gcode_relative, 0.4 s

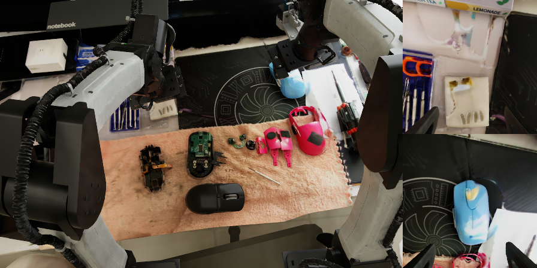R 419 -182 80, 18 5 -98, 26 -97 -1, 80. L 404 130 48, 32 1 -95, 17 -99 4, 78. Camera 5 12 692, 41 4 -91, -7 -100 -7

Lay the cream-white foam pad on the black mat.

T1 G91 G1 X0.0 Y0.1 Z-0.5 A0.0 B0.0 C0.0 S79.0
T2 G91 G1 X0.1 Y0.2 Z0.8 A0.0 B0.0 C0.0 S78.2
